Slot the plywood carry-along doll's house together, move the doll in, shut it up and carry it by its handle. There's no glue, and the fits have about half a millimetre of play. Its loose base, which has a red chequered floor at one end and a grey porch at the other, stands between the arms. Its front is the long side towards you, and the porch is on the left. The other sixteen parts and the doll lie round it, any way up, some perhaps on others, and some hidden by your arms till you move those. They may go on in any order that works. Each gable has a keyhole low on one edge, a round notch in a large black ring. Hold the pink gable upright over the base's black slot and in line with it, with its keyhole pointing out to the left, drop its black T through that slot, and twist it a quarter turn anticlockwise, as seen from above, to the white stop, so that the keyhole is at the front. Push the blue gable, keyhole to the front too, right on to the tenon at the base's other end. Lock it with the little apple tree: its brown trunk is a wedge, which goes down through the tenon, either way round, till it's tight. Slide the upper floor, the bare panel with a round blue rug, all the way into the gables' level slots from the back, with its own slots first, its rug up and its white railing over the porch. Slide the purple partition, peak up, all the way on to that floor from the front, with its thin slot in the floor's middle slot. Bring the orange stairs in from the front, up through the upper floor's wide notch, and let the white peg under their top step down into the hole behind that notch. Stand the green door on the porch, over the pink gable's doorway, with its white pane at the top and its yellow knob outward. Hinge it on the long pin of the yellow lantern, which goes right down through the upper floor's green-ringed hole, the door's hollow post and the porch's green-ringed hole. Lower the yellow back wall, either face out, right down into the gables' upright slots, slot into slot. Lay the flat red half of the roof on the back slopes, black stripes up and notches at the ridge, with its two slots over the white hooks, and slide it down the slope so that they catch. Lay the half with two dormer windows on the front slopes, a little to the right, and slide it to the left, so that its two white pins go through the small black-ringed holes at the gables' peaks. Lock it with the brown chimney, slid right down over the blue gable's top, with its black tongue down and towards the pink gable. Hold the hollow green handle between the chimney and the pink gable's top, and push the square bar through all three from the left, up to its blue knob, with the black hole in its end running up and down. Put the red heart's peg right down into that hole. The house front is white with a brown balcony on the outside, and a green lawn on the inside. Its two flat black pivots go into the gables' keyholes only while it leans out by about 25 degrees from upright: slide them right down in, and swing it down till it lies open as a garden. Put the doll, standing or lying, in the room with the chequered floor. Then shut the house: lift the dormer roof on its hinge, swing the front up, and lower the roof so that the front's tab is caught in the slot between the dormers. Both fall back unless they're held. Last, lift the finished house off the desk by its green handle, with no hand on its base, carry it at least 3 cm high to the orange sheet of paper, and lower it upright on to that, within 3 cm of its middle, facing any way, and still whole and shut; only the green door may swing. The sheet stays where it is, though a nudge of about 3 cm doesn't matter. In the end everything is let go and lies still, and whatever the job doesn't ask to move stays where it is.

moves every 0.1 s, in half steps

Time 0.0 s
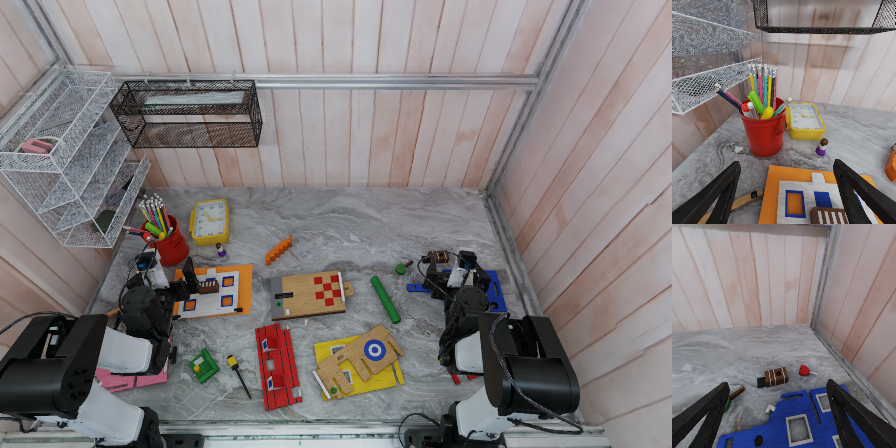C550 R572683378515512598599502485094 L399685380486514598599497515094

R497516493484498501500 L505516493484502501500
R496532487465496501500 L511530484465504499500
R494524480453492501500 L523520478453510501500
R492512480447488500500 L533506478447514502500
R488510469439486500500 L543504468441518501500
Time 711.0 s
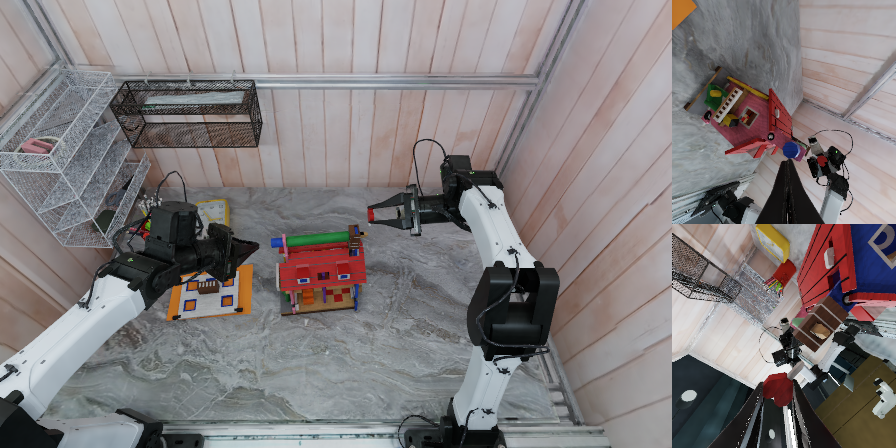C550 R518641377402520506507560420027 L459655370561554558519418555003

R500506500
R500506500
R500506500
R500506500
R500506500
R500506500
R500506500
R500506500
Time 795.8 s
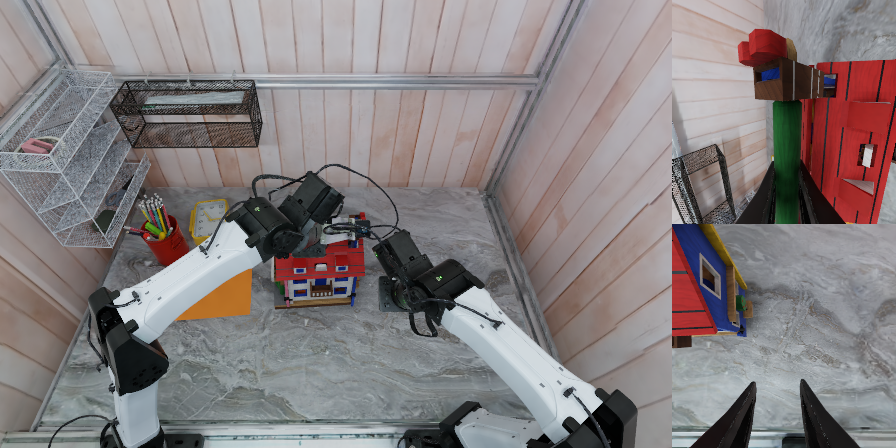C550 R533669348498588547600502502042 L491649378518574565502566425022

L499468504510498492490
L504482503505500493490
L506496501
L508504500
L506508499
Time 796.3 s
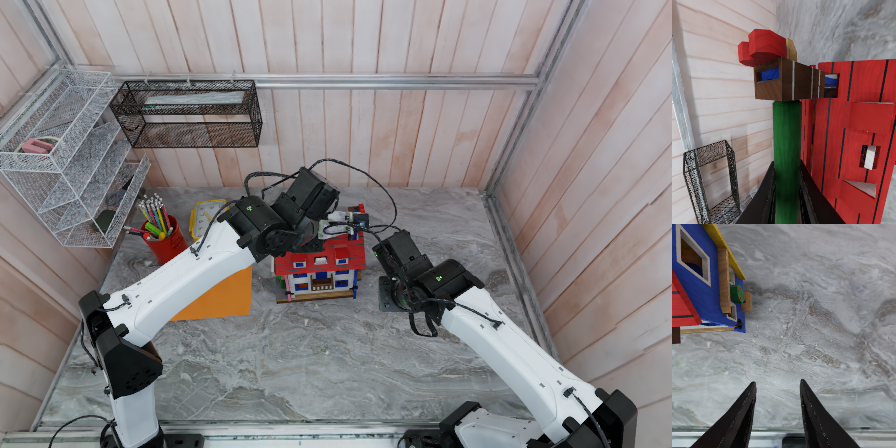C550 R533669348498588547600502502042 L491644379519569569505570429022

L504510499
L504510499
L504510499
L504510499
L503510496
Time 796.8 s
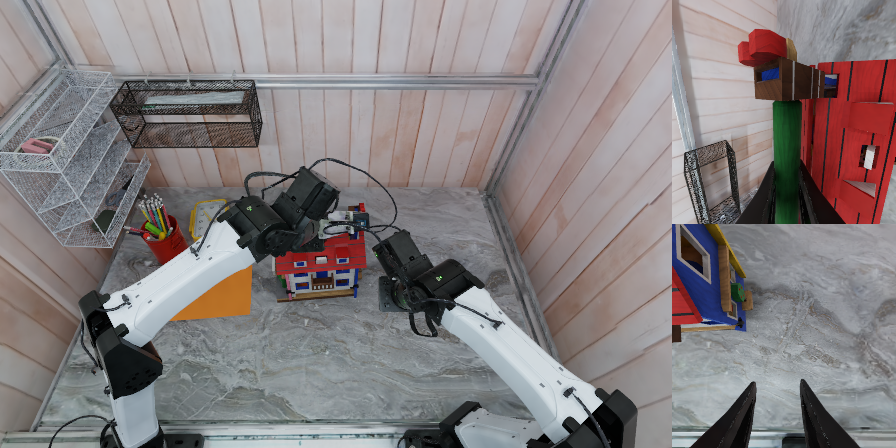C550 R533669348498588547600502502042 L491644379520569570505570429022

L503510496
L502510498
L502508498
L500506500
L500504500
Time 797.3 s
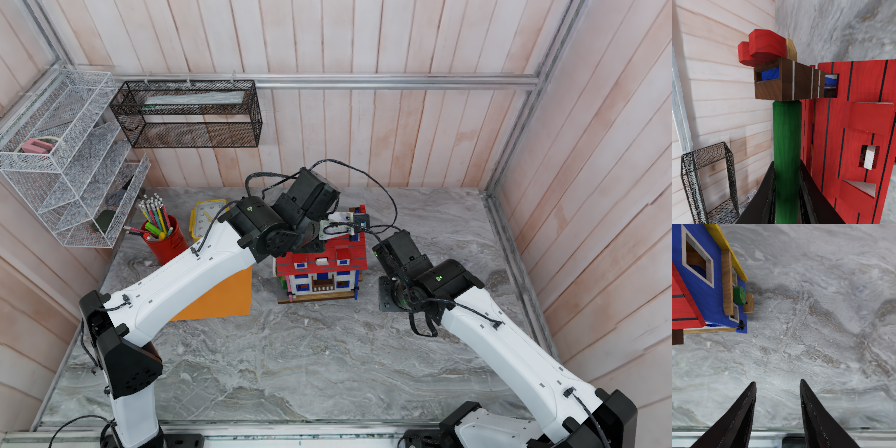C550 R533669348498588547600502502042 L491645379520570569504570428022

hold
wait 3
L484498501500502500490
L467494502502504498490
L440494502
L418484502504504499490
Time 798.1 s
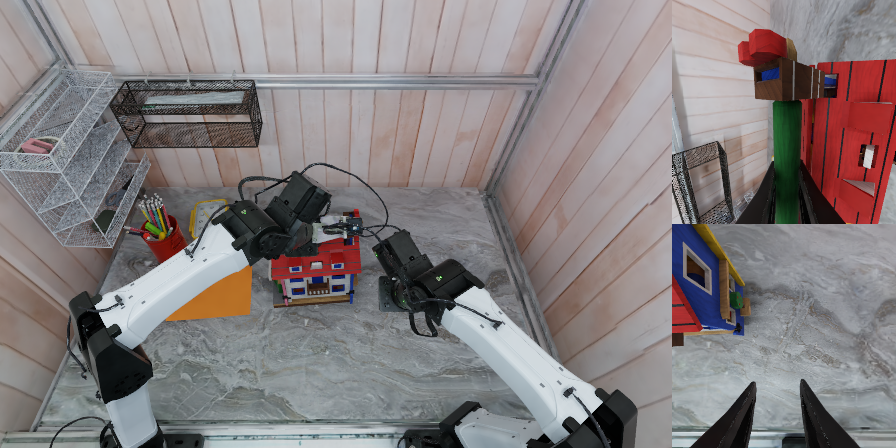C550 R533669348498588547600502502042 L486648378521571567505568426022

L408474502506504499490
L410472501509504498490
L420476501507506497490
L427484500505508497490
L433490501504510499490
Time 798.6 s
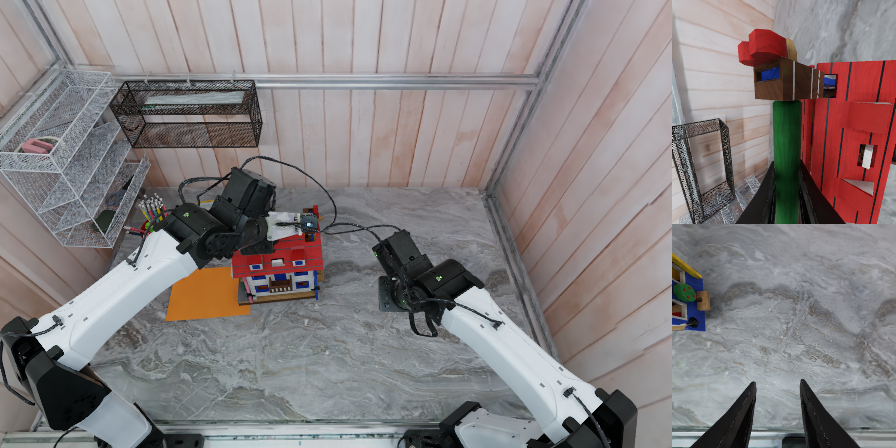C550 R533669348498588547600502502042 L466645378519570568506569428022

L433496501502512498490
L433496499502512500490
L433494501502512498490
L434494501504514499490
L435492499504514499490
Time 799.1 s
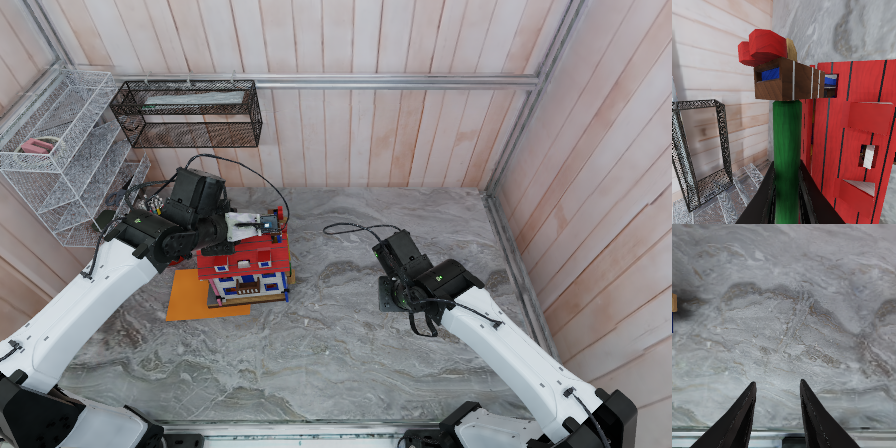C550 R533669348498588547600502502042 L447646378518571568506568427022

L439494500504516499490
L441494501502516498490
L441498501503518496490
L443500501503518496490
L447500500503518496490
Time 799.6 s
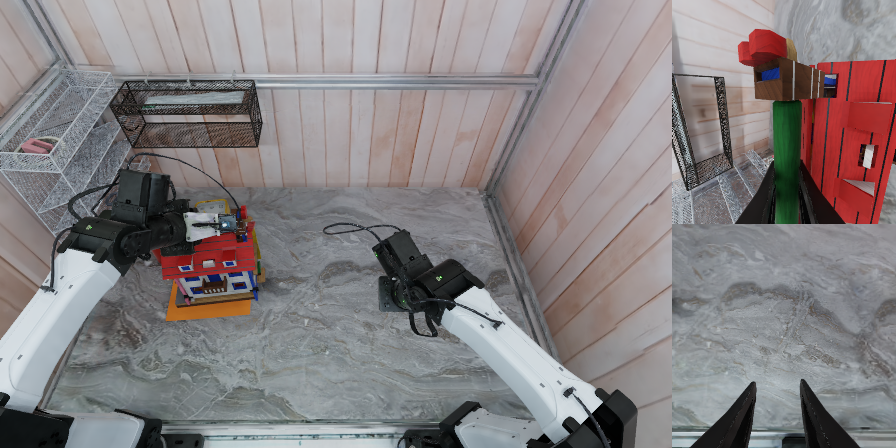C550 R533669348498588547600502502042 L429645378516571569507569428022

L457498502503518496490
L473496503503518496490
L487502504503518495490
L495506503501516494490
L499506504502516492490
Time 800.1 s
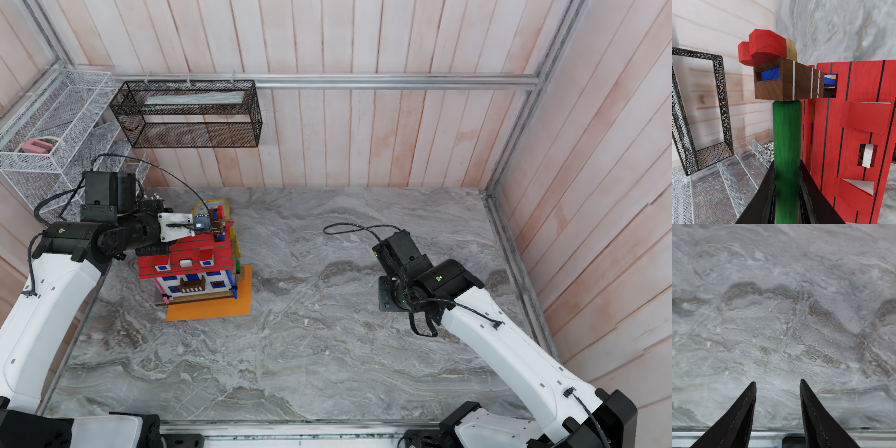C550 R533669348498588547600502502042 L418645378514570570507569428022

L505502507504514493490
L513506507504514493490
L519510506504514493490
L521510506504514493490
L521510506504514491490
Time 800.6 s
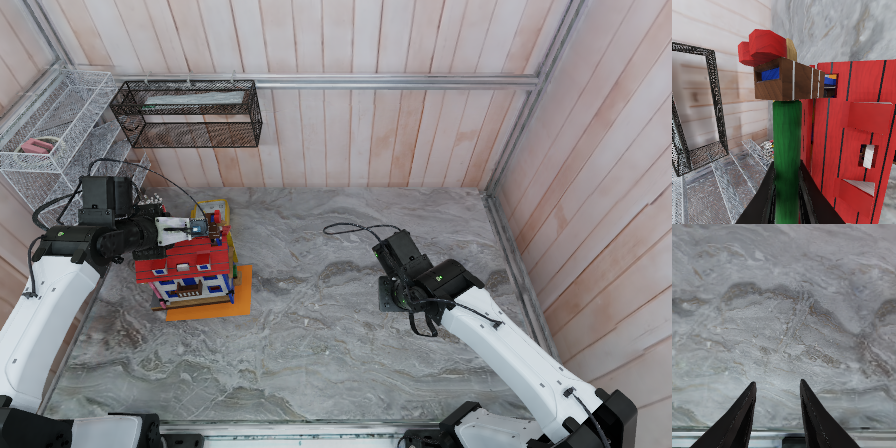C550 R533669348498588547600502502042 L416648377514571569507568427022

L519510508504512493490
L519504508504512491490
L520498510504512493490
L520494510506512491490
L520494510506512491490
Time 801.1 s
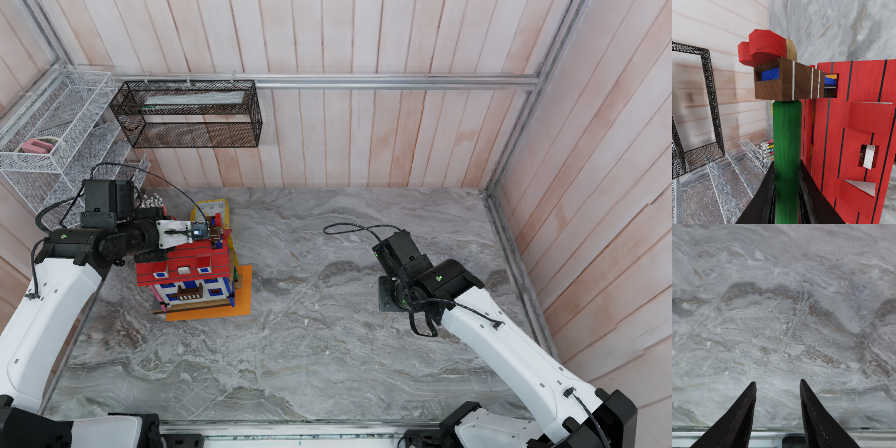C550 R533669348498588547600502502042 L416650377514572568507568427022

L520494510506512491490
L520494510504512493490
L519494508504512493490
L515498505503510495490
L511498504501506496490
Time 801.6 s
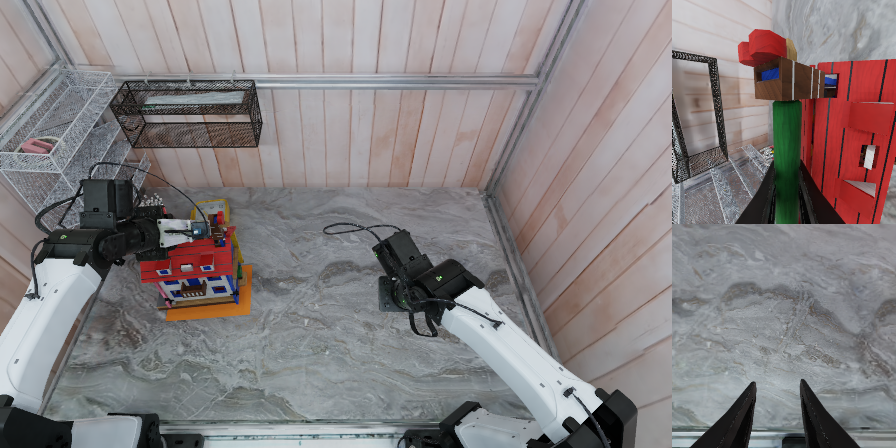C550 R533669348498588547600502502042 L418649378518570569506569428022

L507502504
L504504503
L502504502
L500504502
L500504502
L500504502
L500504502
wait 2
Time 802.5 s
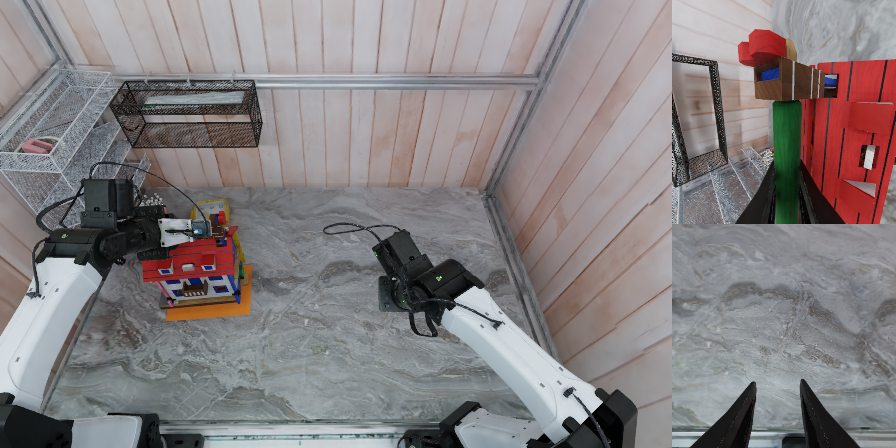C550 R533669348498588547600502502042 L419649378520570569506569428022

hold
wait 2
L502504502502500500490
L501510504504500499490
L501520506
L501530506
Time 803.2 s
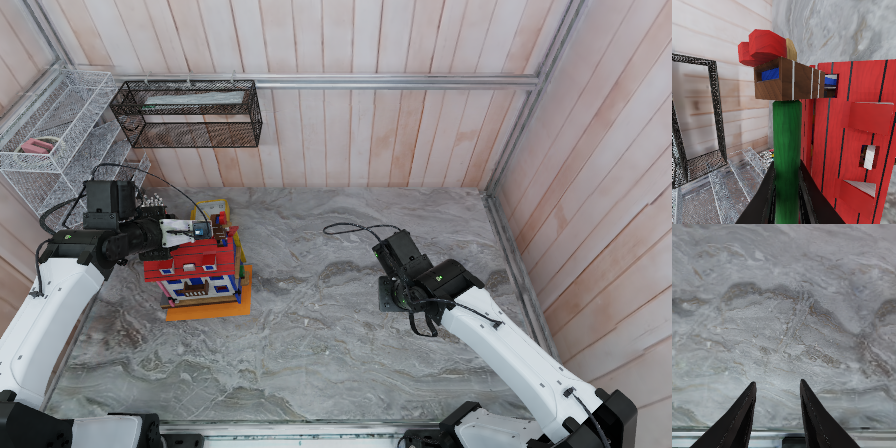C550 R533669348498588547600502502042 L419651379520570569506570428022

L502532502
L502526500
L502516500
L502510498504500501490
L502508498
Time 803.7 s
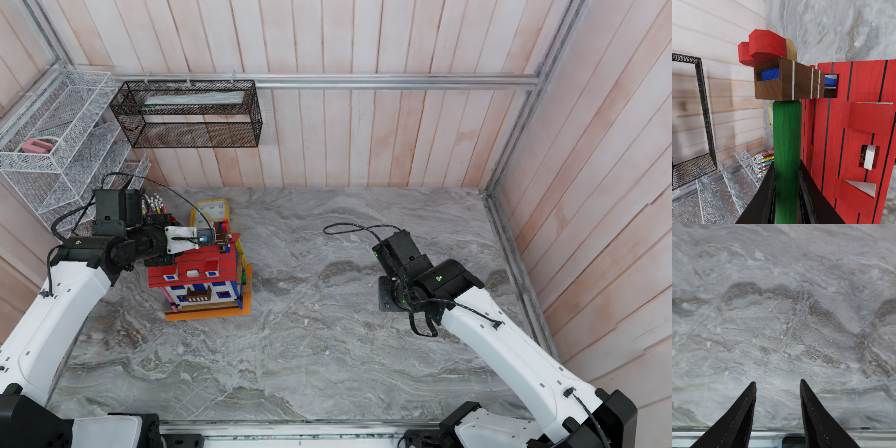C550 R533669348498588547600502502042 L419657379520571568506568427022

L500508498
L498512498
L499512496502500500490
L498512491
L498514489
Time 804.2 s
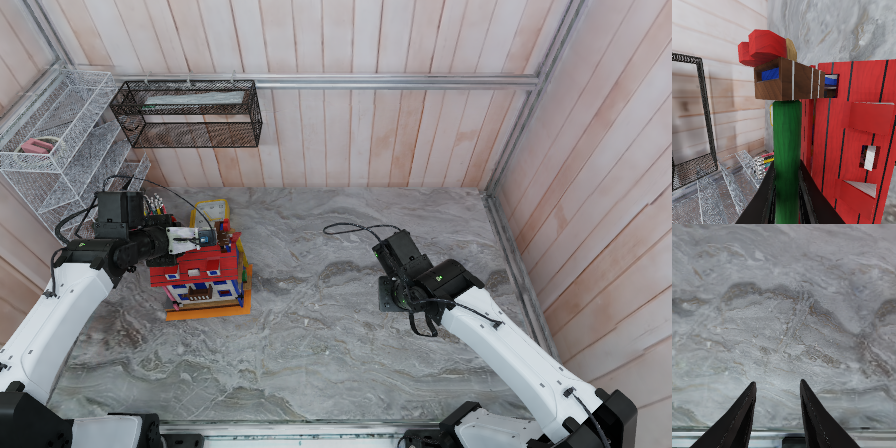C550 R533669348498588547600502502042 L419658380520569569506570429022

L500514488
L501514486
L501514484
L501514484
L501514484
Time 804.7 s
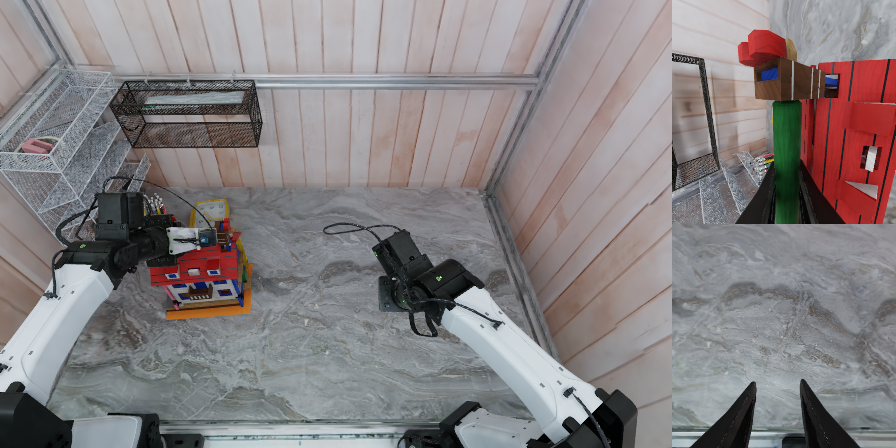C550 R533669348498588547600502502042 L419658380520568570505571430022

L501514484
L498514487494500499490
L500514490494500499490
L500514492492500498490
L502512492492500498490
L502512492492500500490
L502512492492500498490
L500512492494500499490
L500512492494500501490
L502512492494500501490
L502512492494500499490
L499512494494500499490
L499512494494500501490
L502510492494500501490
L501510494494500499490
L499510494494498499490
L499510494
L499510494
L499510496
L499510496
L499510496
L499508496
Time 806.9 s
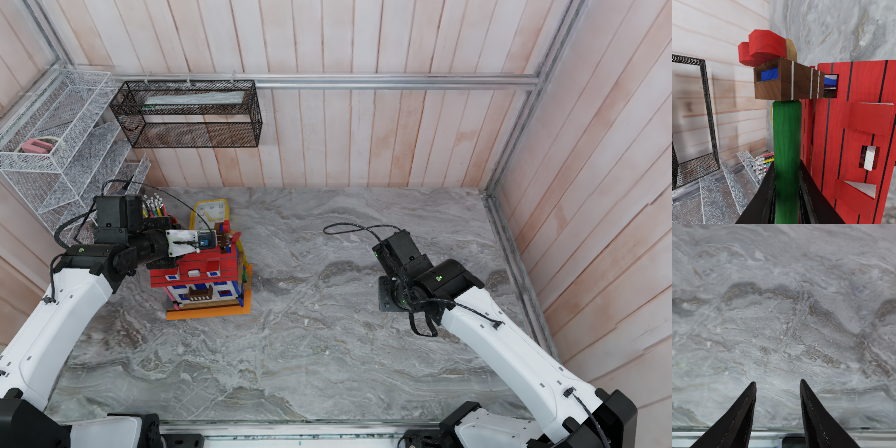C550 R533669348498588547600502502042 L419658379520568571505571430022

L499508496
L499508496
L498508498
L498508498
L498508498
L498508498
L498508498
L500506498
L498506498
L498508498
L498506498
L500506498498500502523
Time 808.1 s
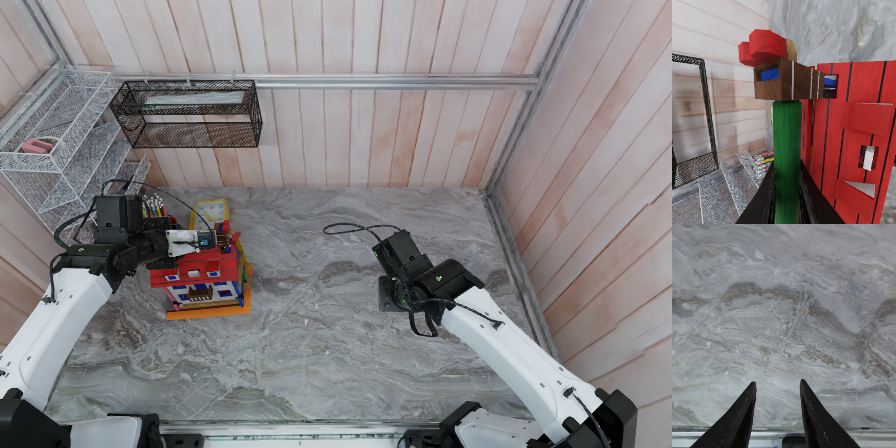C550 R533669348498588547600502502042 L419658379520568570506571430022

L500504498498500502523
L498502500500500502516
L498490510505502503500
L498490510505502503500
L498490510505502503500
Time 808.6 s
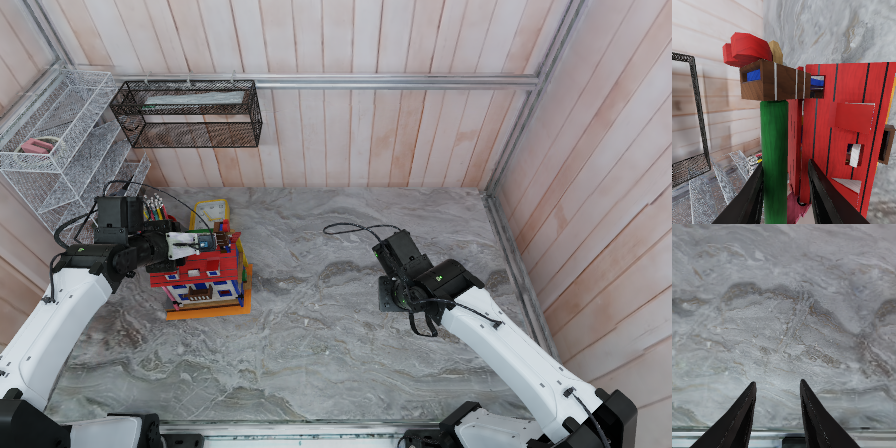C550 R533669348498588547600502502042 L419660377520571568507568427043

L500490510505502503500
L500490510505502503500
L500490510505502503500
L498490512505502503500
L498490510505502503500
L498492510506500501500
L500490508506500501500
